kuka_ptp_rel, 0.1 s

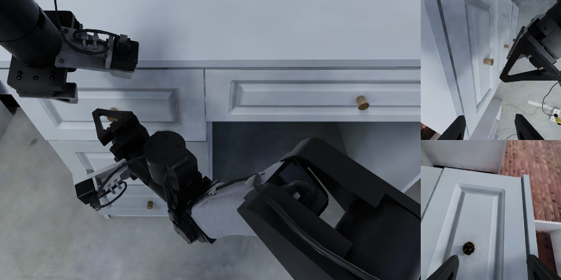R joints 48 124 64 60 -1 -98, 389 205 -98, 67 75 -1, -8 9 99, 80. L joints -2 100 115 -82 -1 88, 383 223 26, 39 2 -92, -92 0 -39, 57. Camera 48 14 321, 60 1 -80, 1 -100 0

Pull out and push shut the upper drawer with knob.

R: PTP_REL {A1 0.04, A2 -0.55, A3 -0.83, A4 0.26, A5 0.07, A6 0.13}
R: GRIP(80.1)
L: GRIP(57.6)
